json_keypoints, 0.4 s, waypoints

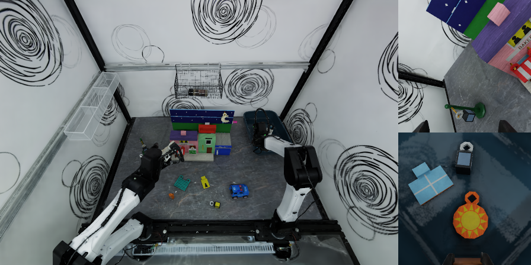R 457 -338 78, 51 -41 -76, -63 -78 0, 23. L 304 237 248, 92 3 -39, -30 -58 -76, 59. Camera -128 55 890, 64 0 -77, -1 -100 0
{"right": {"points": [396.5, -289.3, 169.2, 470.8, -321.4, 78.0, 443.7, -355.0, 78.0]}, "left": {"points": [193.7, 233.2, 294.4, 292.4, 214.4, 217.9, 316.0, 260.1, 277.6]}}

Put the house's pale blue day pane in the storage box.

{"right": {"points": [395.2, -288.1, 173.0, 474.2, -314.4, 81.5, 436.2, -360.8, 81.6]}, "left": {"points": [194.3, 222.1, 285.1, 281.0, 192.8, 197.8, 313.2, 245.2, 248.7]}}
